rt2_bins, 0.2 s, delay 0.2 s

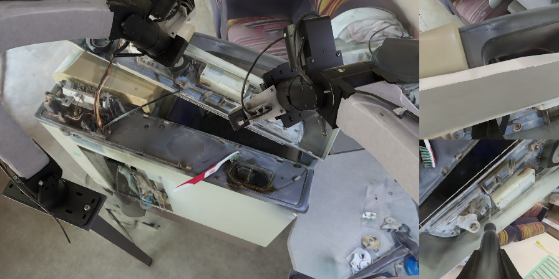R 313 -60 167, 43 35 -83, 50 67 54, 24. L 378 184 113, 48 -12 -87, -26 -97 -1, 0. Camera -76 -77 705, 42 16 -89, 36 -93 0

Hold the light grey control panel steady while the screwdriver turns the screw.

0 128 128 128 128 128 128 255 128 128 128 127 128 128 253
